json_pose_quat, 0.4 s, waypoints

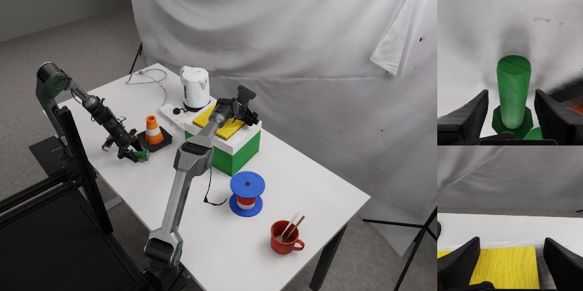R 598 -33 187, 73 26 -63, 17 -96 -21, 75. L 213 214 22, 30 -37 -88, 77 64 -1, 55. Camera -230 -798 1037, 49 55 -68, 75 -67 0
{"right": {"position": [0.598, -0.033, 0.187], "rotation": [0.130, -0.902, -0.032, -0.411], "gripper": 0.075}, "left": {"position": [0.213, 0.214, 0.022], "rotation": [0.221, 0.412, 0.877, -0.108], "gripper": 0.055}}

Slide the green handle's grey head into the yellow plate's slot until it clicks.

{"right": {"position": [0.580, 0.007, 0.187], "rotation": [0.154, -0.898, -0.095, -0.402], "gripper": 0.076}, "left": {"position": [0.214, 0.216, 0.025], "rotation": [0.221, 0.414, 0.877, -0.105], "gripper": 0.016}}
